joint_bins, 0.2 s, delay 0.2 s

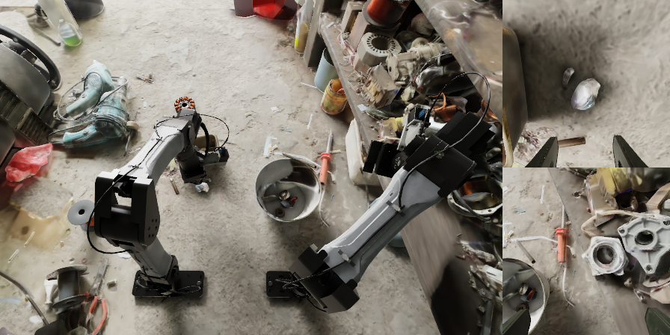R joints -48 76 100 -82 -19 -27, 228 -361 330, 58 -15 -80, -27 -96 -1, 92. L joints -9 98 75 -66 4 62, 307 129 96, 1 -7 -100, -95 -31 1, 46. Camera -93 -34 858, 49 -1 -87, 1 -100 2

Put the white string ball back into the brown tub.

128 128 128 128 128 128 255 129 131 120 138 128 150 128
